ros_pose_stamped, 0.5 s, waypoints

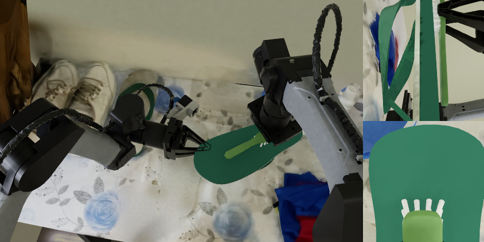R 388 -201 138, 14 -7 -99, -79 -61 -7, 25. L 346 -69 107, -11 -99 -2, -8 -1 100, 10. Camera -8 -74 799, 51 9 -85, 16 -99 0
right_pose: {position: {x: 0.3884, y: -0.2006, z: 0.1376}, orientation: {x: -0.893, y: 0.443, z: -0.078, w: 0.002}}
right_gripper: {position: 0.0250}
left_pose: {position: {x: 0.3457, y: -0.0687, z: 0.1066}, orientation: {x: 0.710, y: -0.067, z: -0.012, w: 0.700}}
left_gripper: {position: 0.0096}

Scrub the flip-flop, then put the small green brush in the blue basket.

right_pose: {position: {x: 0.4179, y: -0.2417, z: 0.1360}, orientation: {x: -0.899, y: 0.431, z: -0.083, w: -0.006}}
right_gripper: {position: 0.0000}
left_pose: {position: {x: 0.3484, y: -0.0691, z: 0.1062}, orientation: {x: 0.710, y: -0.062, z: -0.002, w: 0.702}}
left_gripper: {position: 0.0000}
